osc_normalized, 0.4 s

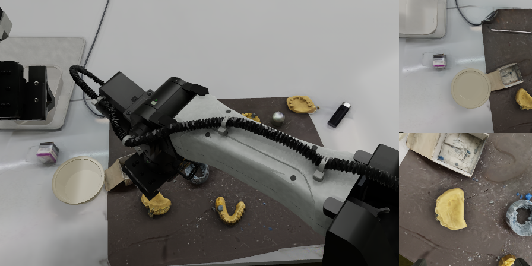R 246 72 128, 15 12 -98, 69 -72 2, 65. L 278 262 302, 46 -2 -89, 0 -100 2, 94. Camera -16 7 702, 51 -1 -86, -1 -100 0

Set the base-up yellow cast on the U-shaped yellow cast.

[-0.003, 0.038, -0.090, -0.018, 0.007, 0.013, -0.38, 0.000, 0.000, 0.000, 0.000, 0.000, 0.000, -1.00]
